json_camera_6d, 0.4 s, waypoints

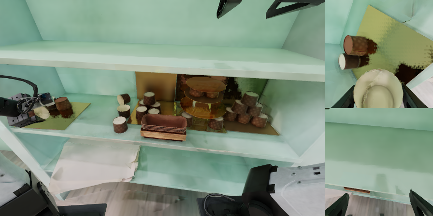R 155 -178 240, -4 -1 100, 100 -2 4, 92. L -505 20 536, -1 20 98, 44 88 -18, 63. Camera 402, 2 -83 -56
{"right": {"position": [0.155, -0.178, 0.240], "rotation": [-0.021, -1.000, -0.012, 0.999, -0.021, 0.036], "gripper": 0.092}, "left": {"position": [-0.505, 0.020, 0.536], "rotation": [0.896, -0.433, 0.094, 0.443, 0.879, -0.175], "gripper": 0.063}}

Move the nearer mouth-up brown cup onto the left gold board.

{"right": {"position": [0.155, -0.178, 0.240], "rotation": [-0.019, -1.000, -0.013, 0.999, -0.019, 0.036], "gripper": 0.092}, "left": {"position": [-0.531, 0.037, 0.549], "rotation": [0.864, -0.391, 0.317, 0.472, 0.849, -0.240], "gripper": 0.061}}
